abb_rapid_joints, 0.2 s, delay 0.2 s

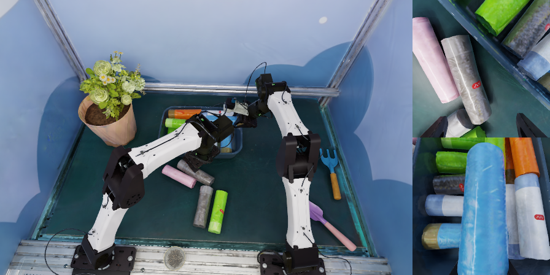R joints 10 142 136 -74 -39 -79, 493 -120 128, 6 64 -76, 100 0 7, 35. L joints -47 127 116 -78 -11 -91, 317 6 112, 16 11 -98, 69 -72 3, 72. Camera -96 -42 870, 56 4 -82, 5 -100 -1
T_ROB_R: MoveAbsJ [9.9,141.9,135.9,-73.6,-38.7,-78.9], vmax, fine, tool0;
T_ROB_R: g_MoveTo 34.9;
T_ROB_L: MoveAbsJ [-47.4,127.5,115.9,-77.8,-10.6,-91.3], vmax, fine, tool0;
T_ROB_L: g_MoveTo 71.6;

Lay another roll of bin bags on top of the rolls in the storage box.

T_ROB_R: MoveAbsJ [10.2,141.0,135.5,-71.9,-38.1,-78.7], vmax, fine, tool0;
T_ROB_R: g_MoveTo 28.3;
T_ROB_L: MoveAbsJ [-48.7,128.5,113.5,-78.2,-8.8,-106.7], vmax, fine, tool0;
T_ROB_L: g_MoveTo 72.4;
